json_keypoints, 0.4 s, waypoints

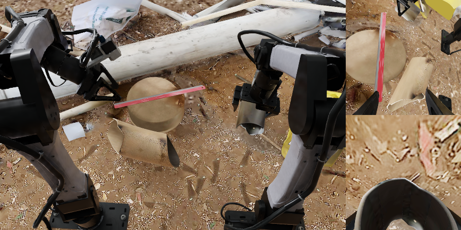R 340 -219 28, 0 2 -100, -20 -98 -2, 91. L 282 179 174, -2 -78 -63, -88 -29 39, 63. Camera -125 2 699, 54 3 -84, 6 -100 0
{"right": {"points": [339.5, -221.8, 148.2, 350.7, -164.4, 29.6, 328.5, -273.4, 26.9]}, "left": {"points": [285.1, 272.6, 249.9, 245.6, 167.5, 190.4, 318.6, 191.3, 158.2]}}

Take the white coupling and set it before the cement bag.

{"right": {"points": [346.4, -224.0, 173.8, 358.0, -169.6, 53.7, 334.7, -278.9, 53.9]}, "left": {"points": [283.0, 282.1, 252.3, 242.9, 183.5, 183.3, 317.6, 206.1, 156.8]}}
